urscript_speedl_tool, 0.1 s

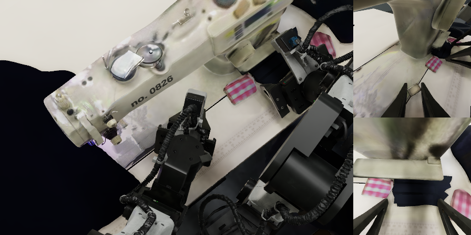R 207 982 343, -42 74 52, 77 -1 64, 94. L 32 953 255, 23 48 85, 97 -1 -26, 27. Camera 1005, 0 97 25, 100 0 0

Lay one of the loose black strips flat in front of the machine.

speedl(in_tool([-0.014, -0.005, 0.014, 0.06, -0.02, 0.02]), a=5) # right
rq_move(0) # right
speedl(in_tool([-0.032, -0.069, 0.000, 0.65, -0.05, -0.34]), a=5) # left
rq_move(235) # left
